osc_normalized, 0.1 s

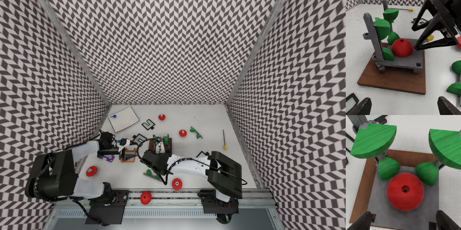R 234 24 99, 69 9 -71, 13 -99 0, 73. L 240 186 113, 16 -92 -35, -99 -17 0, 74. Camera -45 -55 799, 63 1 -77, 0 -100 -1

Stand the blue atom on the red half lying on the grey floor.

[0.000, 0.000, 0.000, 0.000, 0.000, 0.000, -0.60, 0.000, 0.000, 0.000, 0.000, 0.000, 0.000, -0.61]
